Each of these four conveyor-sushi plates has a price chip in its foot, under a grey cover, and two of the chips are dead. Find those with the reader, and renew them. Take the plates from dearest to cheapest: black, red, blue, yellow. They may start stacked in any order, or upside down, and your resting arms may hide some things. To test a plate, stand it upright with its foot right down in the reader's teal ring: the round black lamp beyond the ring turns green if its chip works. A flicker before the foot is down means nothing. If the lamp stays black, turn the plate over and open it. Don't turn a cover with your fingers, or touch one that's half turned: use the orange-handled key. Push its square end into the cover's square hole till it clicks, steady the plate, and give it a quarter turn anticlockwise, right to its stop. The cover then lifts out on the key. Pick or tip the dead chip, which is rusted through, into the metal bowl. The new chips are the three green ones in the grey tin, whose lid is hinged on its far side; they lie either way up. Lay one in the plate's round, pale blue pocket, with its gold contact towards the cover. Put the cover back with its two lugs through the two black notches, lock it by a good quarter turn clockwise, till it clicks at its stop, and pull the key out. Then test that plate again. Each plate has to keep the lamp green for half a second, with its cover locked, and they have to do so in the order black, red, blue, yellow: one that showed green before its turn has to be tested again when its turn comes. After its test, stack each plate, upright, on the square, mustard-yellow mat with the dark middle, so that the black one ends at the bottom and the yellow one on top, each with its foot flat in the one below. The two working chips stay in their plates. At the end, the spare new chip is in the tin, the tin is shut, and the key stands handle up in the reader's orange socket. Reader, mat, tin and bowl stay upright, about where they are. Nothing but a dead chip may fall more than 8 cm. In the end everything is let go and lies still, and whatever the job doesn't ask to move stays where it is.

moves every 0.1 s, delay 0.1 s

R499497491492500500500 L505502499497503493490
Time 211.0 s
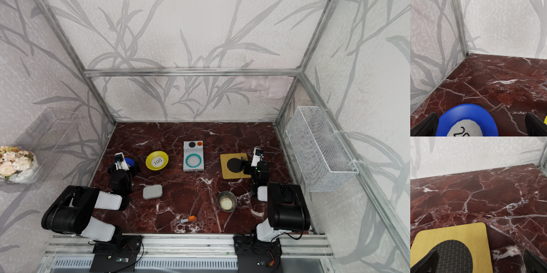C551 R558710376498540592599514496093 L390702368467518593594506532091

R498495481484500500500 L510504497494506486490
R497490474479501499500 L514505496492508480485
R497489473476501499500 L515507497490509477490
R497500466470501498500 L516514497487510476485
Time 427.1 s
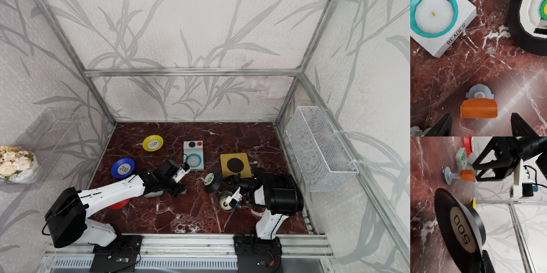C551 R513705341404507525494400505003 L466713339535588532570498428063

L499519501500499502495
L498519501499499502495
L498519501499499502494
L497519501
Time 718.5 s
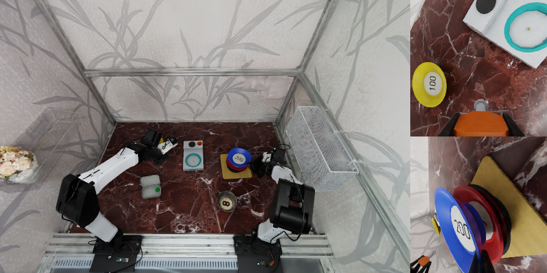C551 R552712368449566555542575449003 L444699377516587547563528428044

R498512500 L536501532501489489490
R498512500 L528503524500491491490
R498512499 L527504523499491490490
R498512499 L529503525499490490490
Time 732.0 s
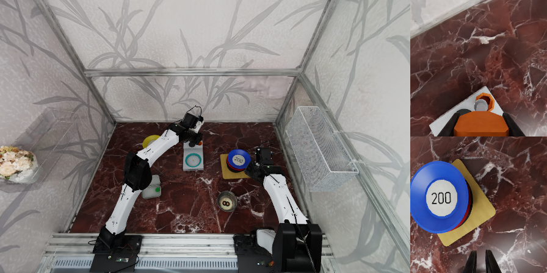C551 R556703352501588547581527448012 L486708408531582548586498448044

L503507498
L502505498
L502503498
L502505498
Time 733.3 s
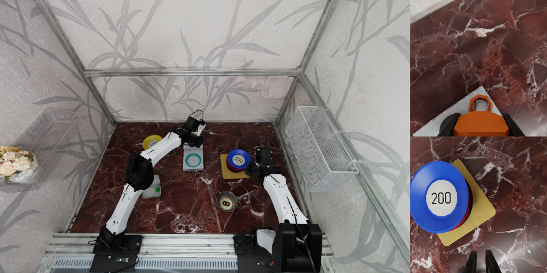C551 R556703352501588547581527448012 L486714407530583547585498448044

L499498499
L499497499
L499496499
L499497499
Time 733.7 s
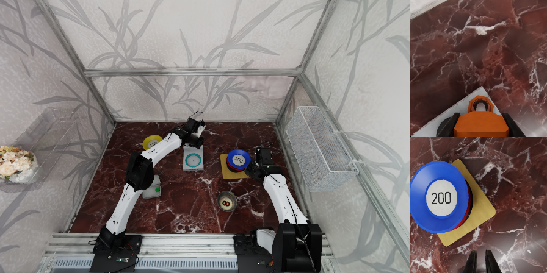C551 R556703352501588547581527448012 L486715407530583547585498448044

L499498499501500499490
L499500499
L499502499502500499490
L500504499
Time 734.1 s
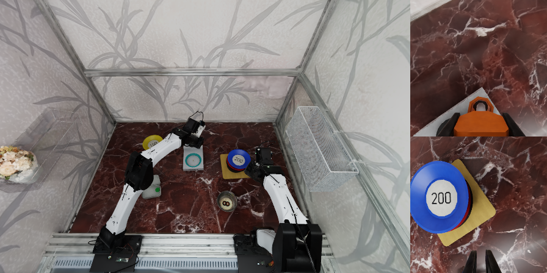C551 R556703352501588547581527448012 L487715408531582548585498448044

L500503499
L500503499
L499504500
L499503500
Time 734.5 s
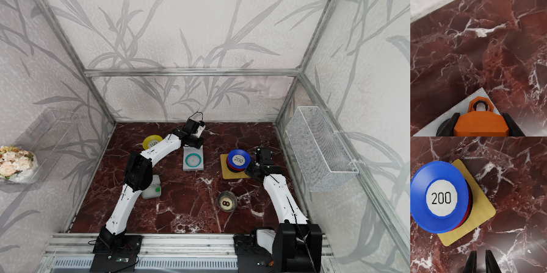C551 R556703352501588547581527448012 L486715408532581549585498448044

L499503500
L500503499
L500503499
L499503500
L499503500500500500514
L499503500500500500512
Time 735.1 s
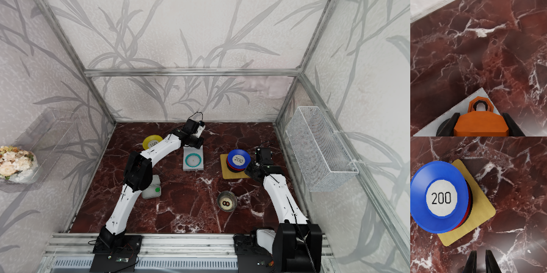C551 R556703352501588547581527448012 L486715408532581549585498448044

L499503500500500500511
L500500500
L501498501
hold
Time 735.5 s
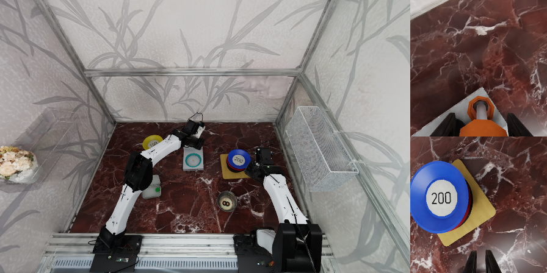C551 R556703352501588547581527448012 L486717407532581549585498448055

L499496498500500500509
L497493496500500500509
L494484491500500500505
L492473486
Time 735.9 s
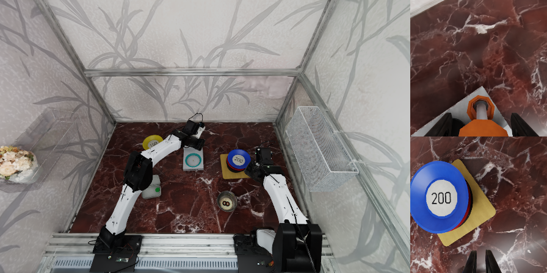C551 R556703352501588547581527448012 L486719406531583547585498448063

L491460485
L491454484503500498500
L481463487506504502500
L470477489508508507500
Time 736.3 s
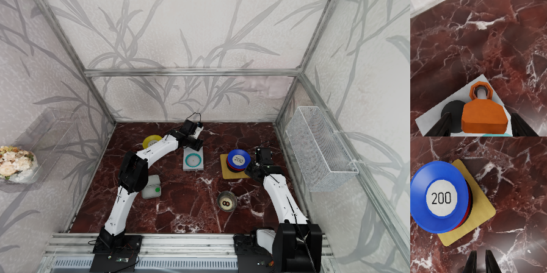C551 R556703352501588547581527448012 L482711401531582548585500447063

L461488491511513511491
L455490498514515513491
L468485504513512509494
L471479506516513509493
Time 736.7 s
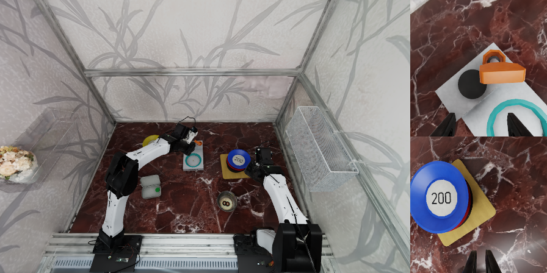C551 R556703352501588547581527448012 L469714397526584548578511439055

L472478505518515510494
L463483499517517513492
L457483502517517515494
L470481506515513511500
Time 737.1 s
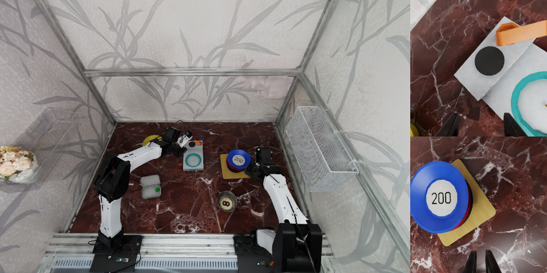C551 R556703352501588547581527448012 L458715395524581554567527430044

L471481505515514512494
L470483502515515513494
L475484501512512511500
L469484502512512512494
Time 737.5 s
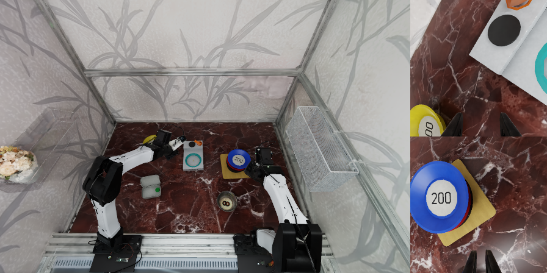C551 R556703352501588547581527448012 L447715394520579558554541426039

L467484503514514513494
L473486500511511511500
L471487500512512513491
L470486501513514514491
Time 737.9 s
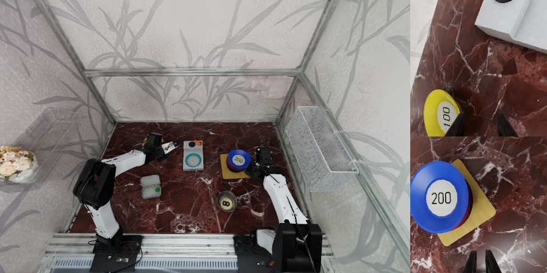C551 R556703352501588547581527448012 L437715394516576563538554425027

L463488498513516518495
L459488500513515519500
L475485503511513514500
L481485502510513513500
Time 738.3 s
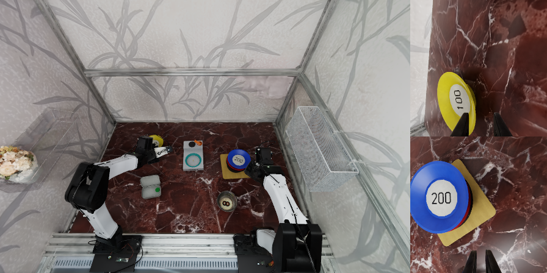C551 R556703352501588547581527448012 L424716392510574566522563426025

L484486502509512511500
L481487500509511511500
L483488501508509509500
L488488501507508507500
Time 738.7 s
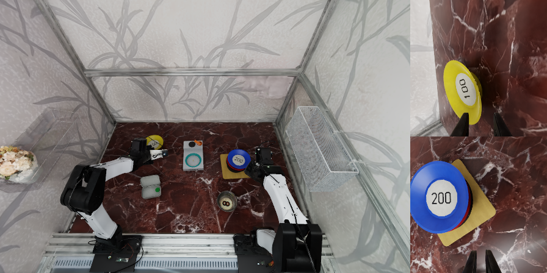C551 R556703352501588547581527448012 L418716391507572569508569428025

L492487502506508506500
L493487501506507505500
L493488501506506504500
L493489500505506503500
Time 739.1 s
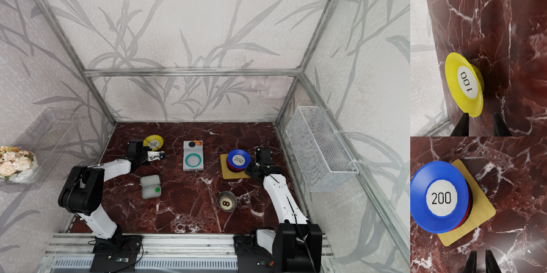C551 R556703352501588547581527448012 L415716391506570571500571430025

L493489501505506503500
L494488501505505503500
L497488501504504502500
L500488501504504500500
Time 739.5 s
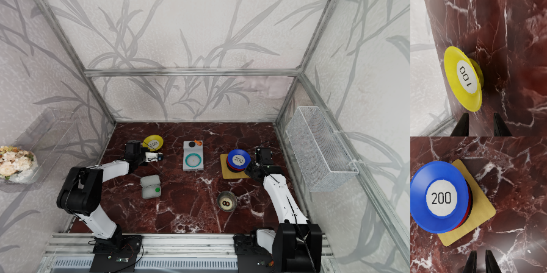C551 R556703352501588547581527448012 L412717391505569572495572431025

L501488502503503499500
L501488502503502499500
L501488502503502499500
L501489501503502498500
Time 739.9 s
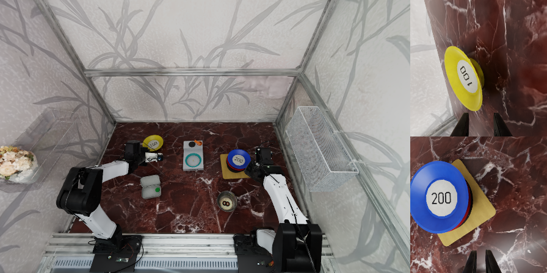C551 R556703352501588547581527448012 L412715391506568573494573432025

L501490501503502498500
L501494501
hold
L501502499
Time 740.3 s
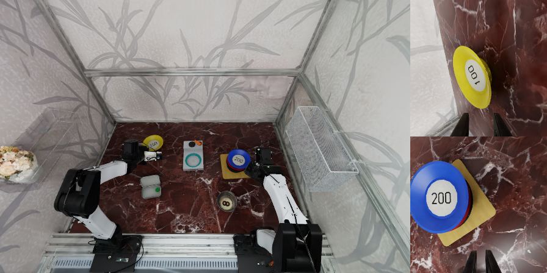C551 R556703352501588547581527448012 L413713392508567574494575434025

L500502499
hold
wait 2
L498507504500500501493
L496512507499500501493
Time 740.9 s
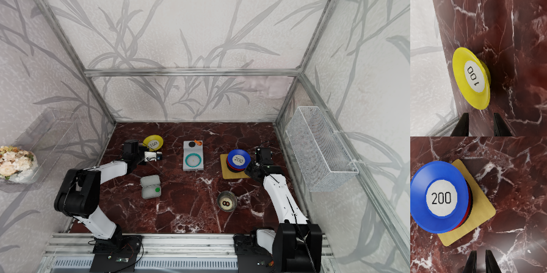C551 R556703352501588547581527448012 L413713392508566574494575434022

L496513507
L497518507
L498515509
L499513510
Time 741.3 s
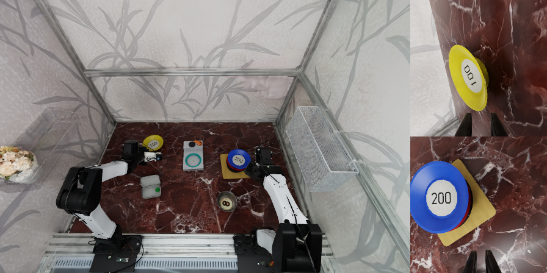C551 R556703352501588547581527448012 L412717393507567574493574433019

L499510510
L500508511
L501507513
L501507514
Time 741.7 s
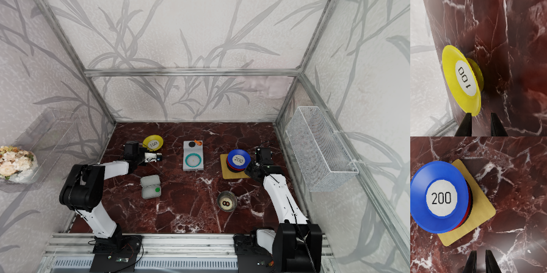C551 R556703352501588547581527448012 L411719394507568573493574433019

L501506512
L500504509
L500503507
L500503507
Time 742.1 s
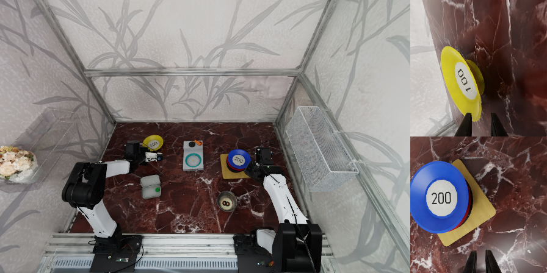C551 R556703352501588547581527448012 L411720395508567574493574433019

L501503507
L501503506
L501503505
L500502502
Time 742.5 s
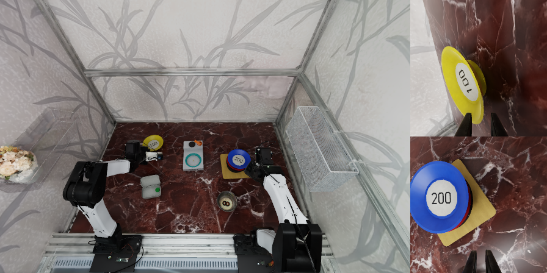C551 R556703352501588547581527448012 L411721396508567574493574433019

hold
hold
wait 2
L500501503
L501502505
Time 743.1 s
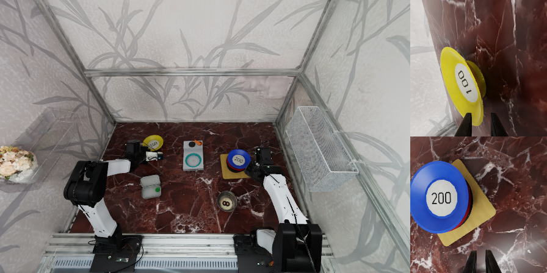C551 R556703352501588547581527448012 L411721397508567574493574433019

L501504506
L501504505
L501505505
L501505506
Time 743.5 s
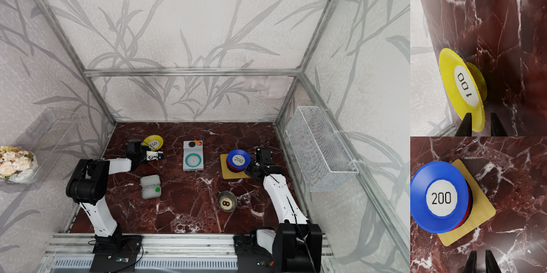C551 R556703352501588547581527448012 L412723399508568573493574433019

L501505508
L501505508
L501503505
L501501502
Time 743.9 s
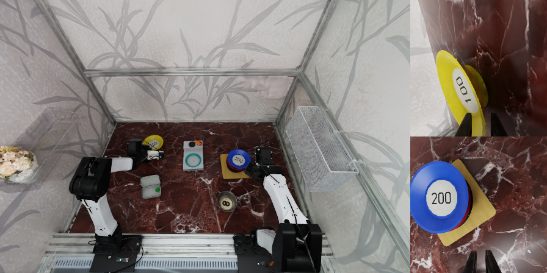C551 R556703352501588547581527448012 L412725401508568573493574433019

hold
hold
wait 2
L500501499500499500488
L500502499500499500488
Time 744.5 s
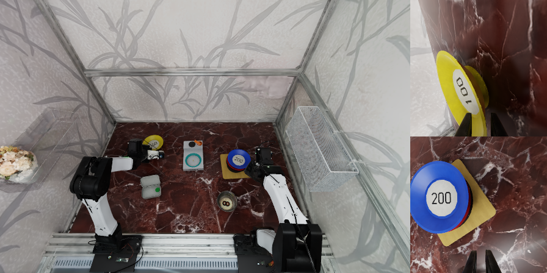C551 R556703352501588547581527448012 L412724401508567574493574433012

L500502499500499500488
L500502499500499500495
L500502499
L500502499
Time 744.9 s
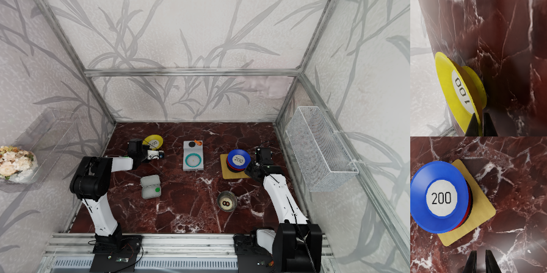C551 R556703352501588547581527448012 L412725401508567574493574433004

L500502499
L499502498
L499501498
L499496501
L500491504
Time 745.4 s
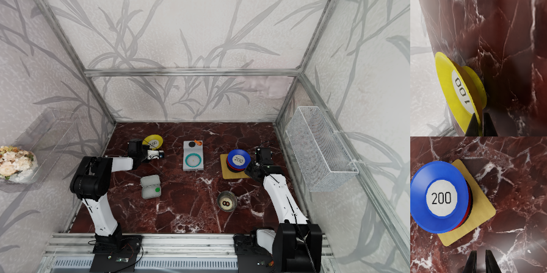C551 R556703352501588547581527448012 L411725401507567574494574433004

L500484504
L500478503
L500470501
L500461499
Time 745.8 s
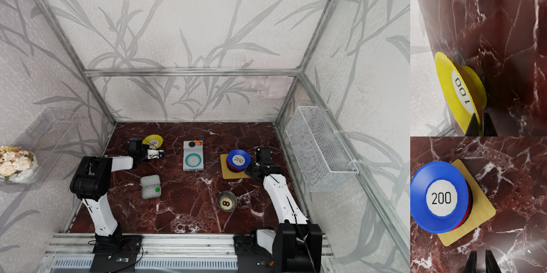C551 R556703352501588547581527448012 L411724401506570572494572431004

L500462500
L501465504504501499497
L501472506505501499497
L502477505504501499497
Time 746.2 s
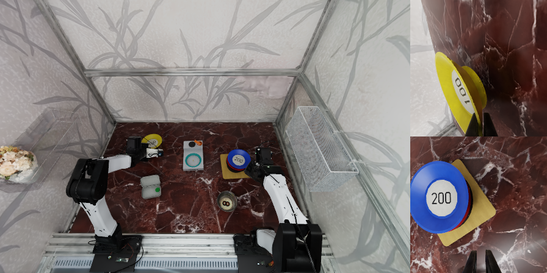C551 R556703352501588547581527448012 L411720400506570571494571430004

L503477505505501499497
L503477506505501499497
L502477506505501499497
L502482506504501499497
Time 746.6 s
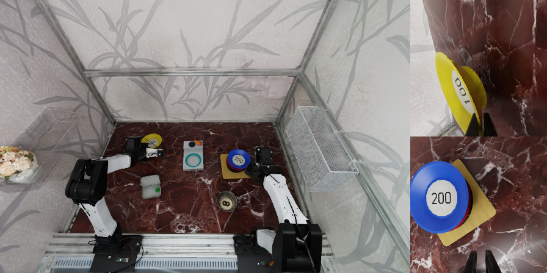C551 R556703352501588547581527448012 L411717400506569572494572431004

L502490504
hold
L501504498
L500504498
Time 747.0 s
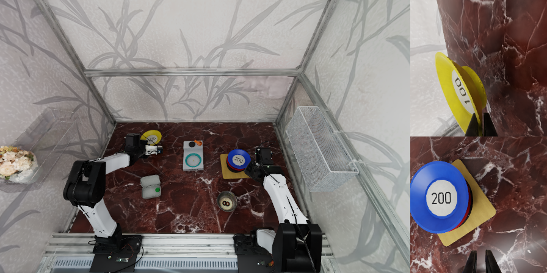C551 R556703352501588547581527448012 L412714402507567574494574433004

L500503499
L500503499
L500503499
L499503499
L500503499
L500503499
L500503499
L500503499
L500503499
L500503499
L499503499
L500503499
L500502499
L511494494
L521486489498501501497
L532484483
L538480480500501500497
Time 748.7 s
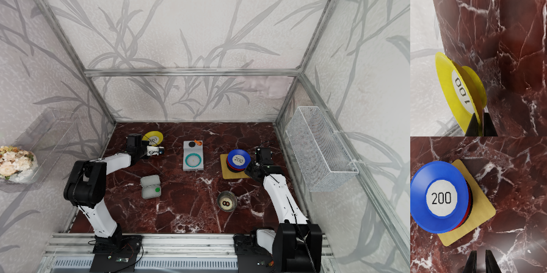C551 R556703352501588547581527448012 L418714399509569572491572432004

L537480480
L522487485
L520493485500496501497
L523495483500496501497
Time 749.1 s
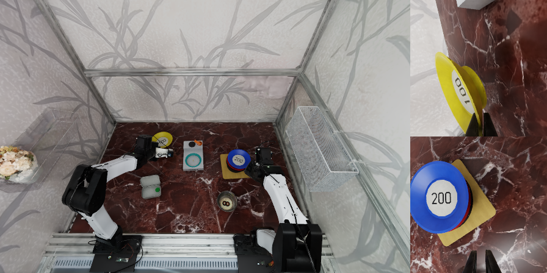C551 R556703352501588547581527448012 L431710393512568572489573433004

L528495480500496501497
L524492484
L523491486501497500497
L524491485502496501497
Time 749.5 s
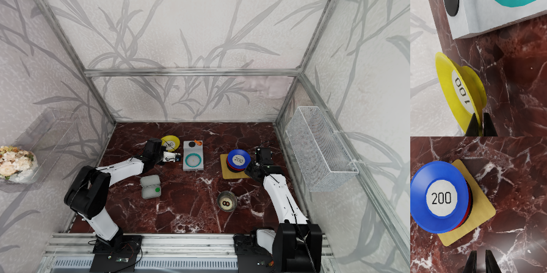C551 R556703352501588547581527448012 L442710388514569571486572432004

L528492483502496501497
L523491487502496500497
L523490487502496500497
L523490488502495500497
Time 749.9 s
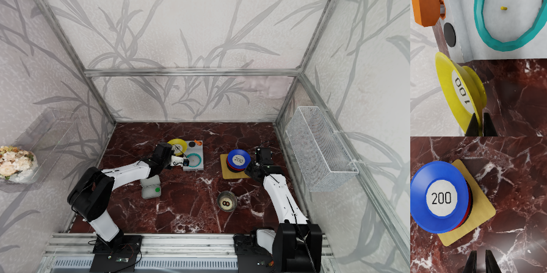C551 R556703352501588547581527448012 L452711382514570570484571432004

L529489487503496501497
L526488492503496500497
L526491493503496500497
L522497494503495500497
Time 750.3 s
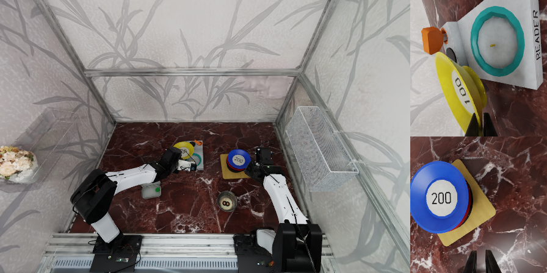C551 R556703352501588547581527448012 L464709376515569571483573433004

L521502494502495501497
L520504494501496502497
L515501498502496501497
L510499501503495500497
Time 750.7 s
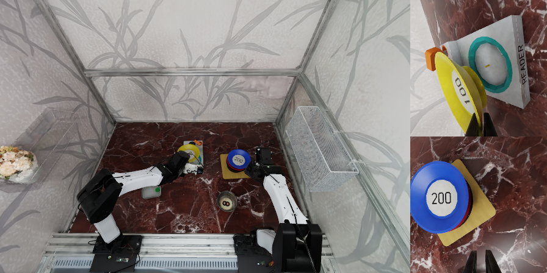C551 R556703352501588547581527448012 L470711373515569570482572433004

L507500502503495500497
L507501502503496500497
L508500503503496500497
L508498504504496500497
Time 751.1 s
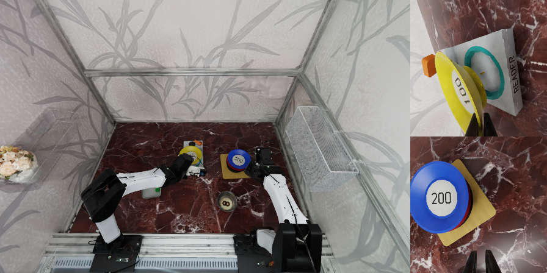C551 R556703352501588547581527448012 L472713371514570570481572433004

L508497505504496499497
L509497505504496499497
L507496506504496499497
L506494507504496499497
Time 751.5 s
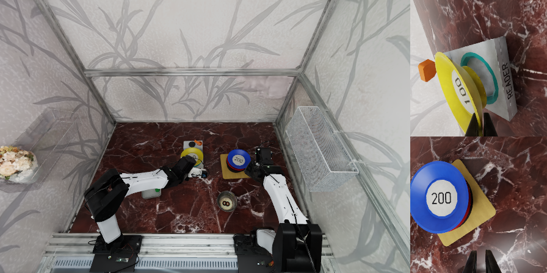C551 R556703352501588547581527448012 L474715370514570570481571433004

L503493508504496499497
L502492508504496499497
L502493508504497499497
L502494508504497499497
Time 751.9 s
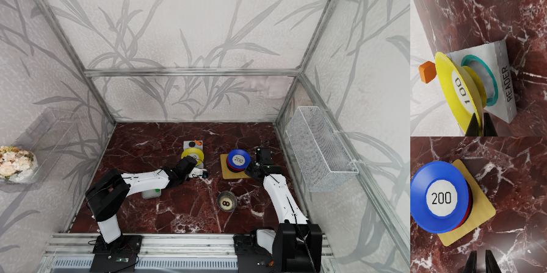C551 R556703352501588547581527448012 L475714370513569571481572433004

L502494507503497499497
L501496504502498499497
L500498502
hold
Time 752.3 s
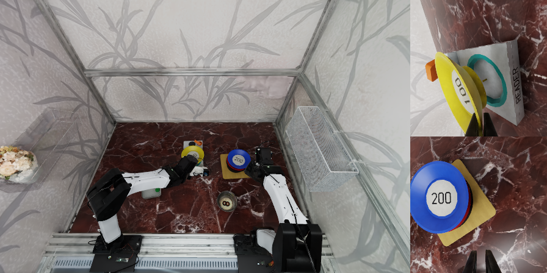C551 R556703352501588547581527448012 L475713372512567573484574435004

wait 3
L500506498
L500510497
L500514496
L498518494
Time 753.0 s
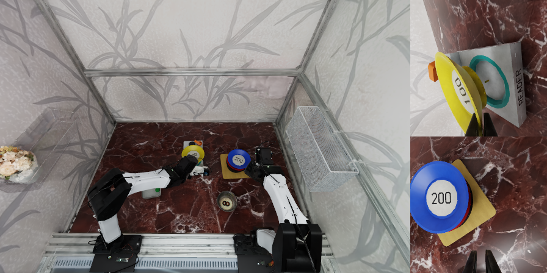C551 R556703352501588547581527448012 L476714372513566574485575436004

L496518494
L496516495
L496513497
L497513497
